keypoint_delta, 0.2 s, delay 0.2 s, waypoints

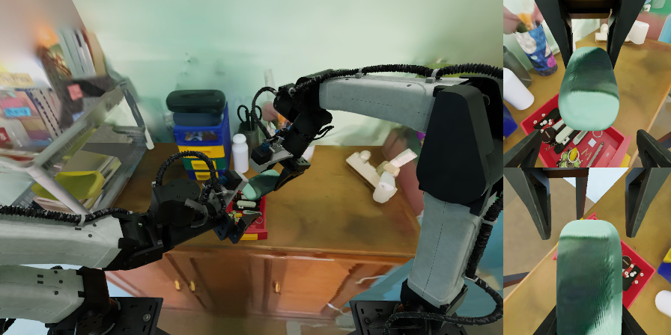R 43 413 357, -48 83 -27, -61 -9 79, 46. L -25 433 306, 70 37 61, 62 11 -78, 92. Camera 564, -1 72 70, 100 1 0

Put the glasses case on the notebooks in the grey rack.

R500500500473497535528505465 L512485507512477495508478504
